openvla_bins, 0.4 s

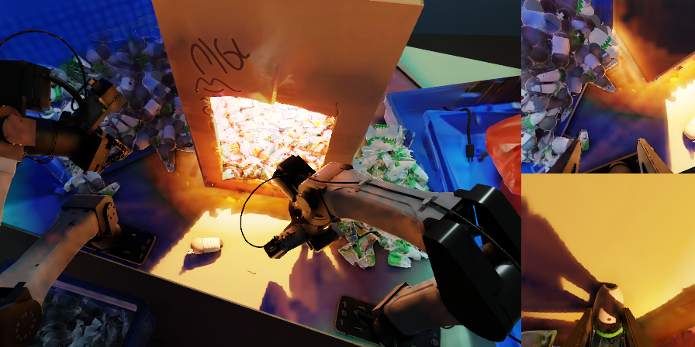R 115 138 745, 6 47 88, -51 -75 43, 28. L -282 -54 641, 34 1 94, 80 52 -29, 52. Camera 1107, 0 -49 -87

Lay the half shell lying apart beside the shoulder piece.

99 119 98 123 125 142 14 128 128 128 128 128 128 143
